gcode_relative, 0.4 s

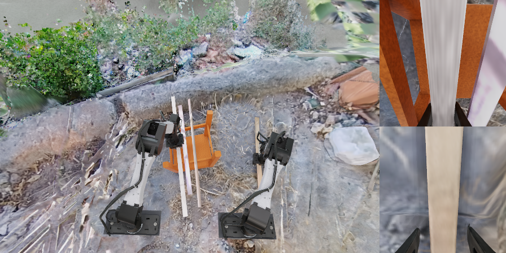R 410 -402 19, 14 -1 -99, -9 -100 0, 56. L 450 90 132, 0 -19 -98, 15 -97 19, 24. Camera -126 -22 1330, 51 4 -86, 3 -100 -2

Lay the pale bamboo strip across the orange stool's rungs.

T1 G91 G1 X1.8 Y-1.1 Z1.1 A0.1 B-0.3 C-0.2 S13.0
T2 G91 G1 X0.5 Y-0.3 Z0.3 A0.3 B-0.2 C0.2 S34.9
